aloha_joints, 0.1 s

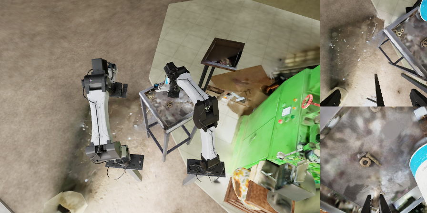R joints 29 121 112 -72 1 -56, 388 -14 121, 13 6 -99, 99 -10 13, 11. L joints 13 76 97 -85 7 12, 268 271 302, 47 -1 -88, -1 -100 1, 95. Camera -191 20 988, 50 3 -87, 8 -100 1
[0.235, 1.323, 1.694, -1.476, 0.126, 0.207, 1.00, 0.508, 2.117, 1.954, -1.264, 0.014, -0.970, 0.12]

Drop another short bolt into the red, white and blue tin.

[0.235, 1.323, 1.694, -1.476, 0.126, 0.207, 1.00, 0.461, 2.015, 1.990, -1.193, 0.010, -1.142, 0.07]
